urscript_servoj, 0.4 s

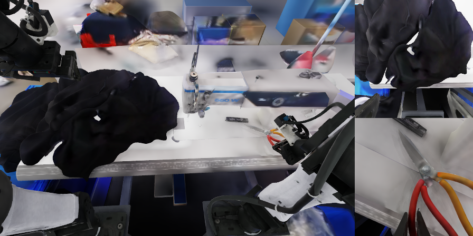R joints -59 86 38 -31 -34 -82, 213 -387 45, 57 15 -81, 42 -90 13, 10. L joints 11 78 98 -84 5 12, 278 262 310, 45 1 -89, -1 -100 -1, 92. Camera -80 -9 565, 64 -5 -76, -5 -100 2
servoj([-1.0246, 1.5040, 0.6709, -0.5404, -0.5960, -1.4368]) # right
rq_move(226) # right
servoj([0.1991, 1.3577, 1.7039, -1.4635, 0.0925, 0.2022]) # left
rq_move(0) # left

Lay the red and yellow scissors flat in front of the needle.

servoj([-0.8814, 1.2488, 0.4561, -0.5431, -0.6255, -1.5244]) # right
rq_move(255) # right
